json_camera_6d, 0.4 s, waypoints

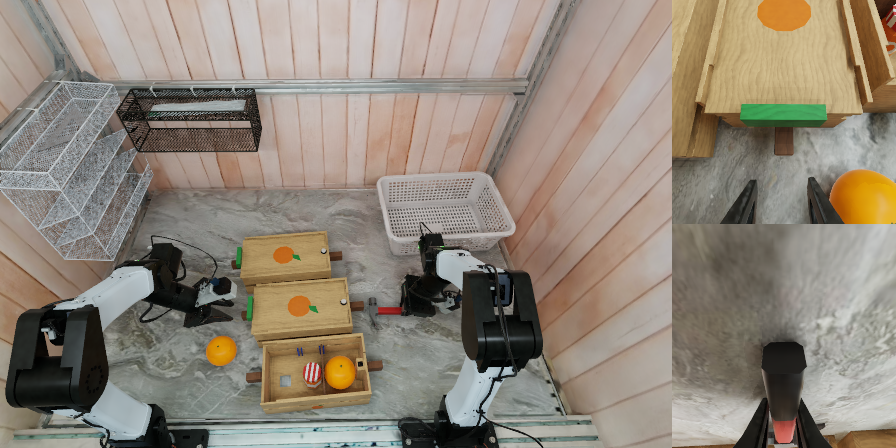R 180 224 938, -31 61 73, 0 77 -64, 19. L -261 211 864, 71 40 58, 9 77 -64, 33. Camera 882, 0 -63 -77
{"right": {"position": [0.180, 0.224, 0.938], "rotation": [0.950, 0.197, 0.244, 0.004, 0.771, -0.637], "gripper": 0.019}, "left": {"position": [-0.261, 0.211, 0.864], "rotation": [0.703, -0.501, -0.504, 0.088, 0.765, -0.637], "gripper": 0.033}}

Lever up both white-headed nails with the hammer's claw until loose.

{"right": {"position": [0.185, 0.208, 0.919], "rotation": [0.954, 0.147, 0.260, 0.050, 0.779, -0.625], "gripper": 0.000}, "left": {"position": [-0.261, 0.212, 0.863], "rotation": [0.701, -0.500, -0.508, 0.083, 0.765, -0.639], "gripper": 0.034}}
